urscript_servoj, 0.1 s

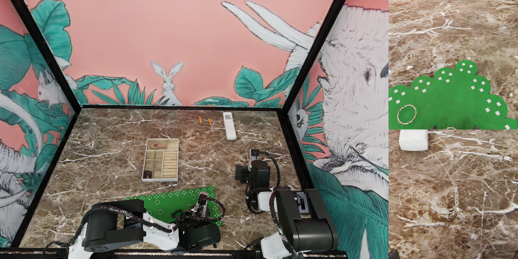R joints 3 86 19 34 8 0, 356 -312 57, 83 -10 -55, -7 -99 8, 91. L joints -86 123 58 16 -55 -44, 195 -105 28, 86 -26 -44, -28 -96 1, 28. Camera -111 -60 884, 63 -1 -78, 1 -100 2
servoj([0.0537, 1.5045, 0.3349, 0.5947, 0.1424, -0.0078]) # right
rq_move(0) # right
servoj([-1.5016, 2.1453, 1.0114, 0.2721, -0.9629, -0.7707]) # left
rq_move(176) # left

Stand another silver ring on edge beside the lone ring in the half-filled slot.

servoj([-1.4993, 2.1828, 1.0149, 0.2702, -0.9602, -0.7696]) # left
rq_move(174) # left
